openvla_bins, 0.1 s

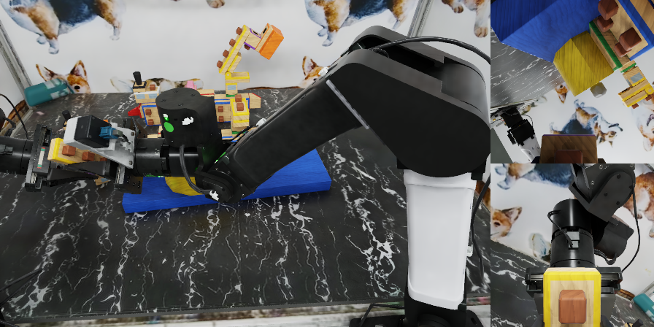R -248 -12 471, -100 0 7, 2 -97 25, 31. L -271 6 553, 86 15 50, 2 -96 26, 31. Camera 505, 0 -74 -67

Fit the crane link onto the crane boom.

128 128 128 128 128 128 0 128 128 128 128 128 128 0
